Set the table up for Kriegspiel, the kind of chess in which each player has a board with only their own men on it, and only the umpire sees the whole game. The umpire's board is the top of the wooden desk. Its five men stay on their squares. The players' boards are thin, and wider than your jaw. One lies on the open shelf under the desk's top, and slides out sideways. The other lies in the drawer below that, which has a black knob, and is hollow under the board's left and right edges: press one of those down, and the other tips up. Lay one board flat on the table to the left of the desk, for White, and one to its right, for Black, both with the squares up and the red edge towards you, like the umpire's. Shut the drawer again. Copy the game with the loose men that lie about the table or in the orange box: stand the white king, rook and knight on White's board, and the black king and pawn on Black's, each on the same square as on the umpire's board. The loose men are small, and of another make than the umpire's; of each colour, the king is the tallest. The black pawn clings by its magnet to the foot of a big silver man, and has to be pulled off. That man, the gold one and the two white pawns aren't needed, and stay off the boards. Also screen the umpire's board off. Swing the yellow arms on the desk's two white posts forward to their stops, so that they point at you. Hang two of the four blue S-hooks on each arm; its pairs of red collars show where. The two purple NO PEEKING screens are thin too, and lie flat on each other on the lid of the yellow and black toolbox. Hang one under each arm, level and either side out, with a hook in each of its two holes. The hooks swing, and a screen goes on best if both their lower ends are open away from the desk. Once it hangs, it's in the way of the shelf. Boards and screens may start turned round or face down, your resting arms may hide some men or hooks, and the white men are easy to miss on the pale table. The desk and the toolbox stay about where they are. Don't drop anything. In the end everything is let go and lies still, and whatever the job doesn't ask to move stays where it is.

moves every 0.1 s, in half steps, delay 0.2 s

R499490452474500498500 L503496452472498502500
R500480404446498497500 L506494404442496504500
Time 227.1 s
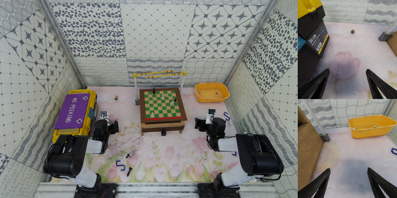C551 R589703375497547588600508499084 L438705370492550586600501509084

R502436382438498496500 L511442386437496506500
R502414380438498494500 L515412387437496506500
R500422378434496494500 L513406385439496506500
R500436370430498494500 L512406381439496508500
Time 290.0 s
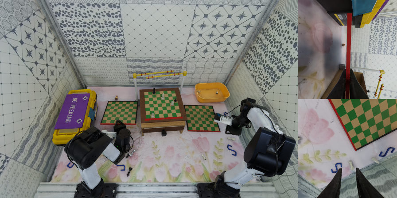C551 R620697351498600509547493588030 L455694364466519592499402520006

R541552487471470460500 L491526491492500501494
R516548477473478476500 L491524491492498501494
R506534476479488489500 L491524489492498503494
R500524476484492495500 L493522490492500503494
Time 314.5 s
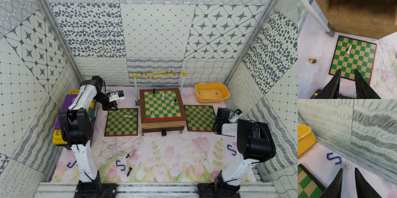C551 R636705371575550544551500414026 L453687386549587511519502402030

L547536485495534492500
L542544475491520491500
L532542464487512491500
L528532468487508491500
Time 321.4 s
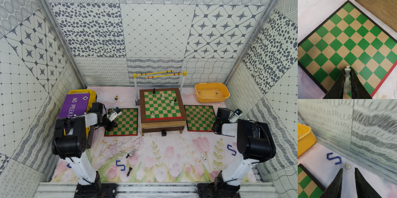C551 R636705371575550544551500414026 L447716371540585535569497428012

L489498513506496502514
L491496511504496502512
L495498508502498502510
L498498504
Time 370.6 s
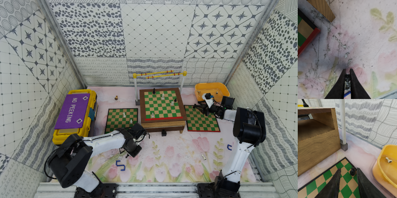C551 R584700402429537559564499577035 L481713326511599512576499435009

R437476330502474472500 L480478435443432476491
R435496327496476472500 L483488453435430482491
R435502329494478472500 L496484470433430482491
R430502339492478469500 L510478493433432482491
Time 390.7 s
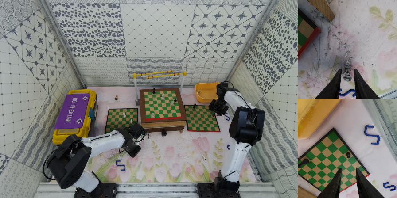C551 R611705383513598511580496441031 L480711326510599512573501432027

R416478334459438513500 L454358463521488491500
R419490330457438513500 L448352471523486489500
R421494329455438515500 L445350476523484489500
R423498333457438515500 L447354483523482487500
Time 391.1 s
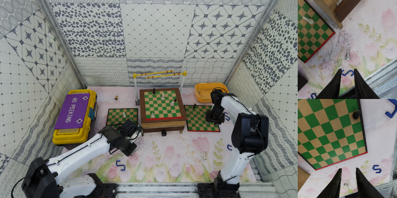C551 R599702361509599495595490470031 L477688323518595524575502434027

R428502337457438515500 L447356483523480487500
R439508352459444515500 L447358485523480485500
R450514367461450514500 L449354489523480483500
R467516396467462510500 L452356491525480482500
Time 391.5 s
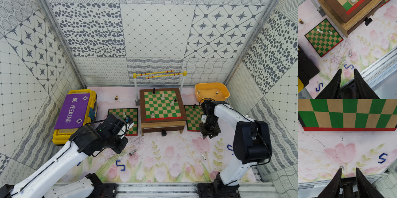C551 R587704339510597478600491505031 L471662321527588539579503439027

R477514416473472508500 L454358493527480480500
R488504443482484507500 L464386498525482482500
R495498458488494505500 L472410500521486483500
R498494468490500505500 L480454503513488491500
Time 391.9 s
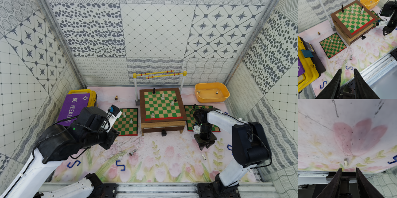C551 R582708327513594467596496527031 L466637320534577554584502445027

R498492468492500503500 L488480505506490496500
R498492470492502503500 L492496505502492498500
R498492470492502503500 L494498506502494498500
R498492474492502503500 L495496508504494498500
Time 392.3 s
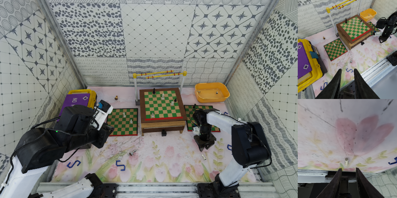C551 R582708326513593466596497529031 L463628319536571560585501448027

R499490480494500504500 L498494506504496498500
R499492486 L498494506504496498500
R501496492 L500494506
R502500496 L500494504
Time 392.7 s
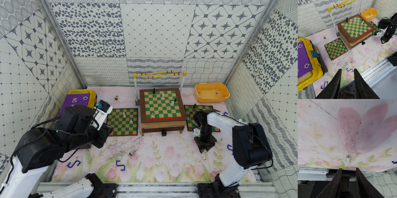C551 R582707323511592464596499528031 L463629319535572561586501449027

L502494504
L502496502
hold
hold
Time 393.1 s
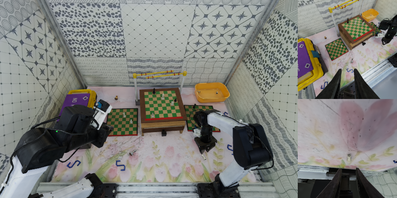C551 R582707322511592463596500529031 L463628319534571562587501450027

hold
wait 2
R502530504506496498500
R505558508510492499500
R506562504508494499500
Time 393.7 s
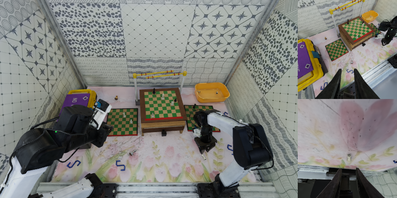C551 R582707322511592462596500529031 L463628319535570562587501451027

R505554508506496500500
R506542506504496498500
R506534498500498498500
R506524500
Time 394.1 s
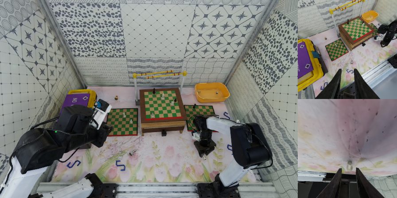C551 R582714320511592463595501531031 L463628319535570562587501451027

R506516504
R503512508
R504510506
R504510504
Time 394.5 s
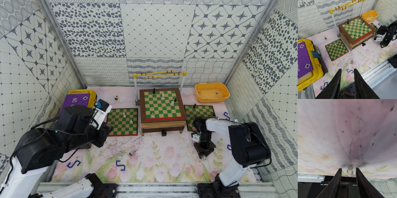C551 R582717319511592463595501531031 L463628319535570562587501450027

R504510504
R504508504
R504504502
hold
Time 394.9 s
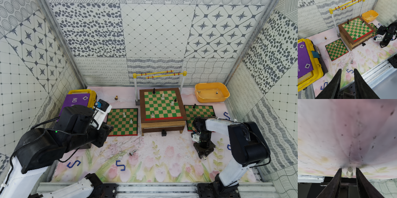C551 R582718319512592463595501532031 L463628319535570562587501450027

hold
hold
hold
R500500500500500500469
R500500500500500500469
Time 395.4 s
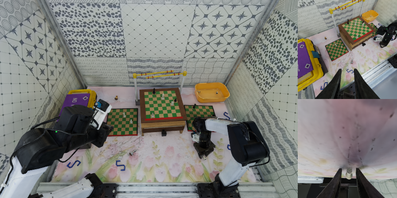C551 R583718320512592463595500532031 L463628319535570562587501450027

R500500500500500500488
R500500500500500500489
R500500500500500500489
R500500500500500500489
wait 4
R496470504506504500490
R492438505512506501490
R445422516536506506490
R400416530557504512490
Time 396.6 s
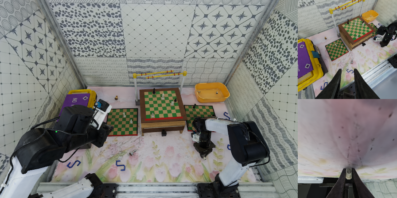C551 R583717320512592464595500532012 L463628319535570562587501450027

R353436537565500518490
R333456539565500522490
R325478543559504524490
R317482548560504526490
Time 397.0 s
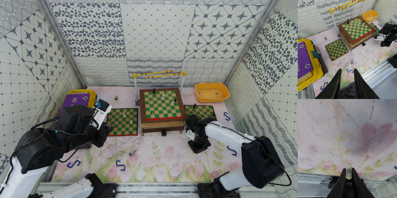C551 R568707323510599490593495538012 L463628319535570562587501450027

R314480556562504528490
R308480560562504530490
R308478560560504532490
R304476560560504534490
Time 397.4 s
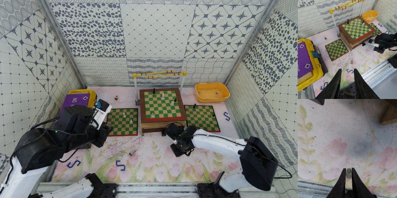C551 R543707324502599514589492544012 L463628319535570562587501450027

R304472561560504536490
R302468559560502536490
R304464563560502540490
R305458566557504542490
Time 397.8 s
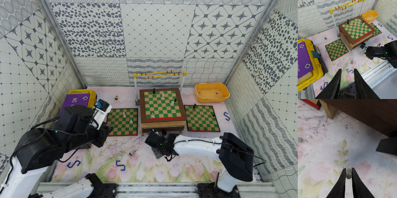C551 R516709329492593537587488547012 L463628319535570562587501450027

R309454572557504544490
R309448576555504546490
R311448578557504546490
R315446578557504546490
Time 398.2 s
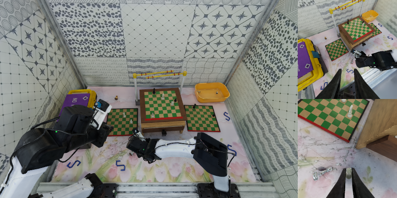C551 R489710336481580557587487547012 L463628319535570562587501450027

R321448575557504548490
R331448571557506548490
R354450563553506550490
R372452552549506547490
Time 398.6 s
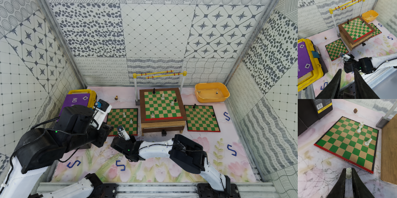C551 R464711348470560574589490545012 L463628319535570562587501450027

R406462534537506542490
R427470519530504538490
R451476507520504529490
R468488500513502523490
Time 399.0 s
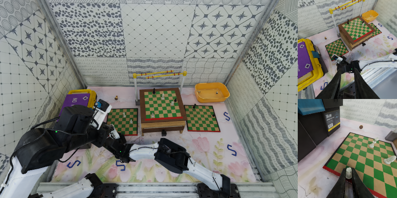C551 R447714356464541584590493542012 L463628319535570562587501450027

R476488496507500516490
R480488495505500514490
R480488493505498512490
R480488493503498512490
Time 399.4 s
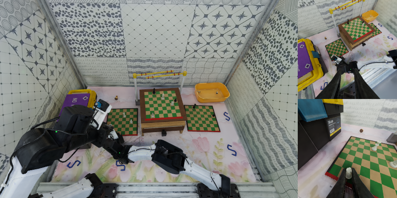C551 R445714357463534586591496541012 L463628319535570562587501450027

R480486493503498512490
R480488493503498512490
R482488493503498512490
R486488493503498510490
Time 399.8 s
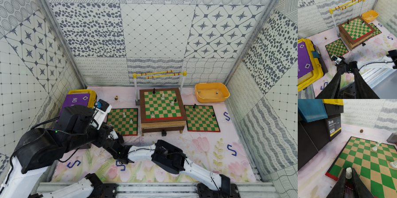C551 R444714357462533587591497541012 L463628319535570562587501450027

R490488495502500506490
R494488500
R498490504
R502496504
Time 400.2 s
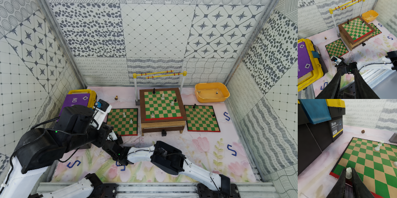C551 R442714356461531586591499542012 L463628319535570562587501450027

R504498504
R504498502
R504498502
R504498502
R504500502
R504500502
R504500502
R502500502
R502504502
R500506502
R500506502
R500506502
R500506502
R500506502
R500506502500500500519
R500506502500500500519
R500506502500500500516
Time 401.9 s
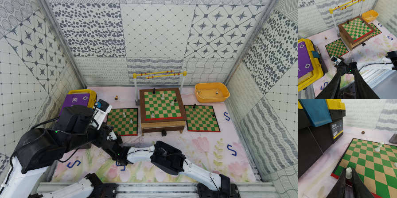C551 R442713356461530587591500541013 L463628319535570562587501450027

hold
hold
hold
R498496500
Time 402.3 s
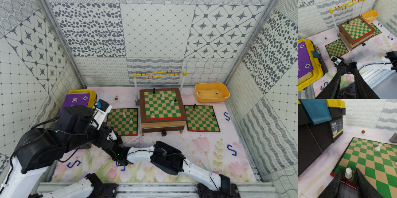C551 R442714356461531587591500541030 L463628319535570562587501450027

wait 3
R500462500
R502424500498500502500
R508380505497504516528
R511332509494508534528
R539288521490514557516
R568278530485520573500
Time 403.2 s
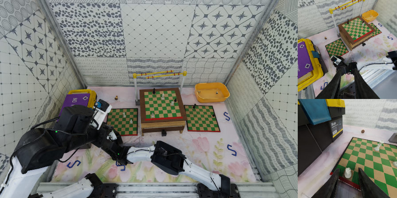C551 R442711356461532587591501541049 L463628319535570562587501450027

R596304538481522573500
R606330541481522571500
R608356535480518565500
R610370529480514563500
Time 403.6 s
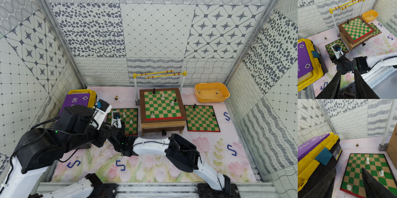C551 R451680362463524590590533529057 L463628319535570562587501450027

R613372525482512563500
R617372524484512565500
R621378526486510567500 L524478534510482469530
R624388528488508567500 L548456567520464437530
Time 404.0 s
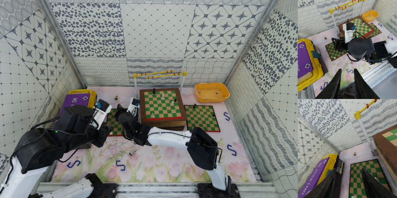C551 R469661370467519593578562515057 L463628319535570562587501450027

R632412533490504567500 L564456592526450413516
R636430539494504568500 L569454605526444401500
R638456543496502568500 L561458604527440399500
R631470547500502568500 L560454602527442398500
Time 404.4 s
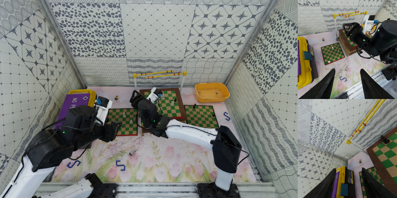C551 R490645378471513595554584505057 L468629327539560570592483464057

R627482550502500566500 L554454598527444396500
R623486552506500567500 L548456597527444396500
R601500549506500559500 L544460595527444396500
R577512545507500551500 L544466591525446395500
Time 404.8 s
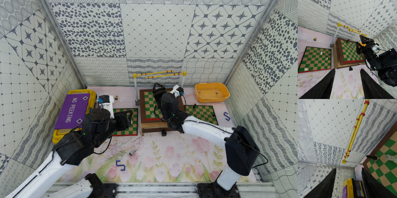C551 R515645390478508597526597498057 L477633340539539583584448486057

R541518545506498534500 L539472587525448395500
R511536549501494520500 L531476580527448396500
R490542555495492508500 L525478574529448396500
R480520563496492504500 L524484568529450396500
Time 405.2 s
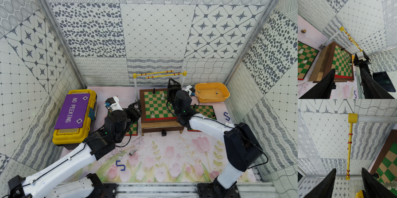C551 R530648401484501599503600499057 L487639354528522593559419501057

R476488561502492504500 L522496560524456405500
R478478559502492502500 L521506551521460415500
R483476549504494500500 L516502537518472437500
R487474543504494500500 L516498525513482457500
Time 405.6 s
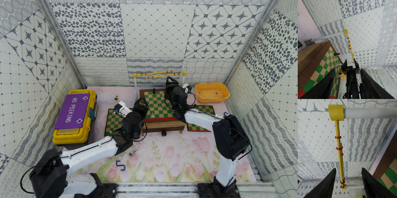C551 R529653412484502599500600498057 L493646366512508599523403505057

R488484523 L507478512512488471500
R489492509498494498500 L504468504511492479500
R490502497496494496500 L504466502509496485500
R490506497496494496500 L504472502507498488500
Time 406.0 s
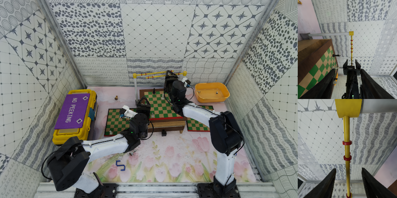C551 R528648419484498599497600502057 L496651370504503600506400503057

R490506495496494496500 L506476502505498492500
R490506495496494496500 L506478502505498492500
R492504497498494496500 L506482500504500494500
R494500498 L504492500
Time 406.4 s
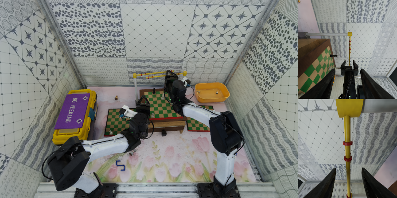C551 R528648419484499599498600501057 L495648370502501600502400501057

R498498498
R498496498
R500496498
R502496498
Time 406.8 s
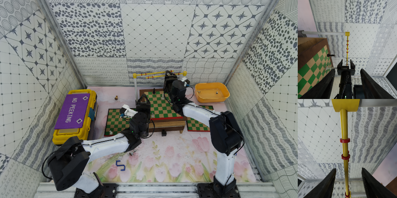C551 R527649419481500598498600500057 L496646370502500600500400500057

R502496498
R502496498
R502496498
R502496498
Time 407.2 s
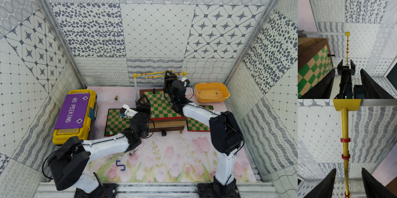C551 R527649419481500598499600500057 L496647370502500600500400500057

R502496498
R502496498500502502460
R502496498500502502460
R502496498500502502467
R502496500500500502488
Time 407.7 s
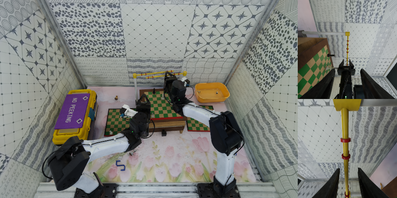C551 R527649419481500598499600500030 L496647370502500600500400500057

R502502500498500500495
R502508500
R500506500
R500506500
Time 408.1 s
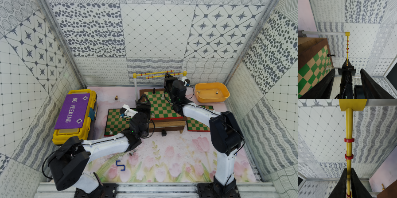C551 R527648419481498598499600501008 L496647370502500600500400500057

R500506500
R500506500
R500506500
R500506500
R493478457506474502500
R487450417514446505500
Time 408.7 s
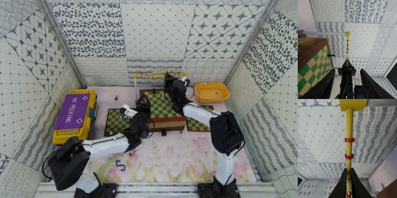C551 R527648419481499598499600501008 L496647370502500600500400500057

R499460386512430503500
R510468380512424503500
R523482391510422503500
R533496398508422503500
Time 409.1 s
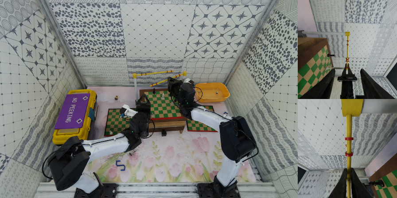C551 R530648408462502593500600498008 L496647370502500600500400500057

R546500413508424503500
R557504422506426500500
R560508446502438500500
R560512464500452500500
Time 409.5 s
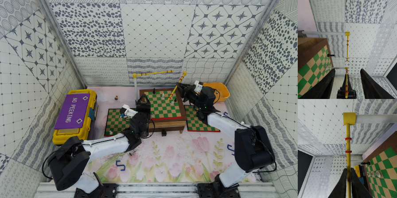C551 R542648397436501577500600499008 L496647370502500600500400500057

R548512477500464500500
R537512488500470500500
R530508498500476500500
R534504506502484500500
